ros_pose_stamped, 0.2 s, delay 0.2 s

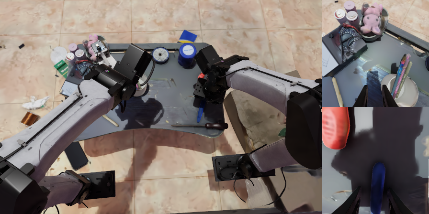R 264 -182 271, 1 0 -100, -43 -90 0, 40. L 334 131 386, 55 25 -80, 43 -90 1, 23. Camera 64 30 966, 25 -6 -97, -12 -99 3
right_pose: {position: {x: 0.2636, y: -0.1820, z: 0.2710}, orientation: {x: -0.975, y: 0.222, z: -0.003, w: 0.001}}
right_gripper: {position: 0.0398}
left_pose: {position: {x: 0.3342, y: 0.1314, z: 0.3862}, orientation: {x: -0.925, y: -0.208, z: -0.311, w: 0.067}}
left_gripper: {position: 0.0226}

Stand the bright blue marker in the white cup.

right_pose: {position: {x: 0.2574, y: -0.1842, z: 0.2678}, orientation: {x: -0.975, y: 0.222, z: 0.006, w: -0.005}}
right_gripper: {position: 0.0000}
left_pose: {position: {x: 0.3344, y: 0.1314, z: 0.3859}, orientation: {x: -0.925, y: -0.208, z: -0.311, w: 0.067}}
left_gripper: {position: 0.0232}
